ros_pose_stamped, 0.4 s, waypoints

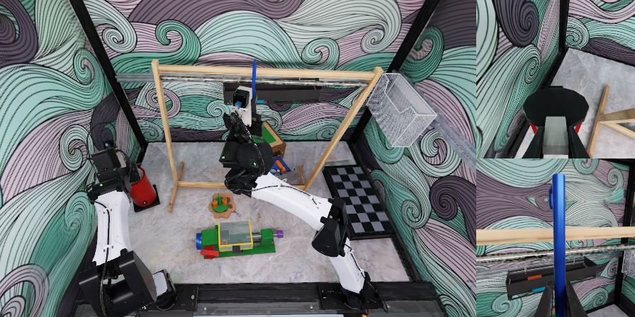R 383 26 535, 89 -31 34, -33 -94 1, 9. L 357 466 260, 74 32 -59, 40 -92 0, 22. Camera -128 68 888, 65 0 -76, -1 -100 0
right_pose: {position: {x: 0.3826, y: 0.0261, z: 0.5346}, orientation: {x: 0.565, y: -0.095, z: 0.808, w: 0.141}}
right_gripper: {position: 0.0091}
left_pose: {position: {x: 0.3573, y: 0.4659, z: 0.2598}, orientation: {x: -0.874, y: -0.179, z: -0.442, w: 0.094}}
left_gripper: {position: 0.0220}

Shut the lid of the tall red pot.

right_pose: {position: {x: 0.3826, y: 0.0264, z: 0.5349}, orientation: {x: 0.564, y: -0.095, z: 0.808, w: 0.143}}
right_gripper: {position: 0.0000}
left_pose: {position: {x: 0.3336, y: 0.4536, z: 0.2129}, orientation: {x: -0.884, y: -0.175, z: -0.426, w: 0.086}}
left_gripper: {position: 0.0159}
